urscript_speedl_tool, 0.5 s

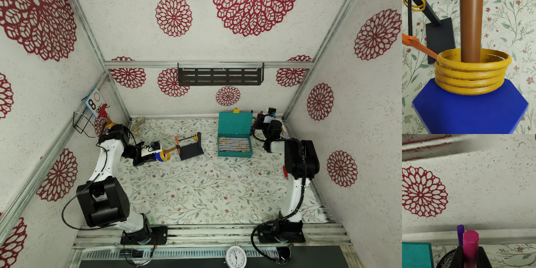R 362 706 729, -9 5 100, 99 14 8, 12. L -230 690 424, 56 79 24, 18 17 -97, 19. Camera 885, 0 77 64, 100 0 0

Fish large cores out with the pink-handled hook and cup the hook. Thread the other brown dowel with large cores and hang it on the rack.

speedl(in_tool([-0.044, 0.006, 0.001, 0.00, 0.00, 0.00]), a=5) # right
rq_move(255) # right
speedl(in_tool([0.000, 0.000, 0.000, 0.00, 0.00, 0.00]), a=5) # left
rq_move(255) # left
